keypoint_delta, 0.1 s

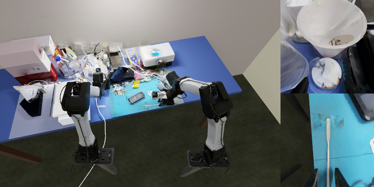R 106 883 496, -52 85 -6, -12 -1 99, 28. L -285 886 671, -10 64 76, 99 0 14, 57. Camera 910, -2 84 54, 100 2 0

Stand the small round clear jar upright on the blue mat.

R500512500500501506502501497 L499508506498500498507499502
